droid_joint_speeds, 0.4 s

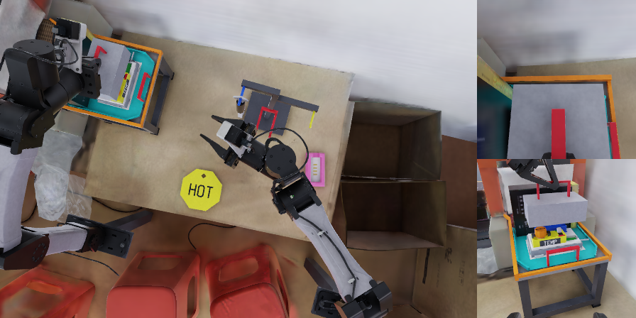R joints 47 122 105 11 -28 -4, 381 117 302, 26 96 -10, 97 -26 0, 44. L joints 0 96 109 -58 0 -1, 448 402 321, 69 1 -72, 2 -100 0, 8. Camera 290 26 1010, 6 2 -100, 28 -96 0

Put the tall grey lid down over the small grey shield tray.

[0.00, 0.00, 0.00, 0.00, 0.00, 0.00, 0.52, -0.01, -0.07, -0.19, 0.19, -0.02, -0.01, 1.00]
